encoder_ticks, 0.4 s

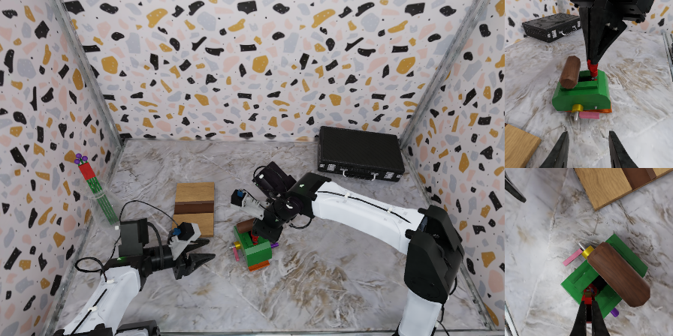R joints 50 107 88 -48 -13 -15, 267 50 140, 10 43 -90, 92 -39 -9, 5. L joints 7 61 21 -14 65 49, 222 177 123, 36 -88 -32, -92 -39 3, 39. Camera -136 88 848, 66 -4 -75, -2 -100 3
2615,3260,3054,1500,1903,1881,5,2122,2739,2292,1889,2789,2601,39

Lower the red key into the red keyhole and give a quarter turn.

2552,3374,3196,1345,1730,1488,0,2122,2739,2292,1889,2789,2601,40
